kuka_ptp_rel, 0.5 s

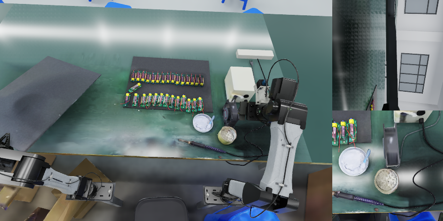R joints -13 76 98 -84 -6 -11, 273 -354 316, 49 -1 -87, -1 -100 0, 92. L joints 86 101 54 6 77 -51, 191 662 171, 99 9 -15, 14 4 99, 4. Camera -111 -15 981, 49 0 -87, 3 -100 2

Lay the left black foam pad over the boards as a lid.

L: PTP_REL {A1 -5.07, A2 -0.71, A3 -2.21, A4 6.21, A5 -1.29, A6 -4.89}
L: GRIP(0.0)
